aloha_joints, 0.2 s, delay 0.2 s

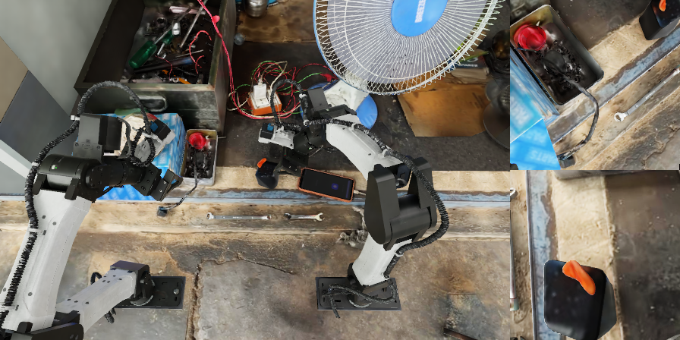R joints 17 102 78 -49 -32 -60, 342 -80 120, 8 58 -81, 99 -13 1, 93. L joints -8 59 69 -67 18 24, 232 194 245, 46 -38 -80, -62 -79 1, 93. Camera -109 -33 855, 49 2 -87, 1 -100 -2
[-0.138, 1.033, 1.209, -1.177, 0.312, 0.422, 0.99, 0.303, 1.773, 1.355, -0.852, -0.558, -1.054, 0.99]

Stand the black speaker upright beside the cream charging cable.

[-0.138, 1.033, 1.209, -1.177, 0.312, 0.422, 1.00, 0.082, 1.407, 1.207, -1.112, -0.480, -0.978, 0.99]
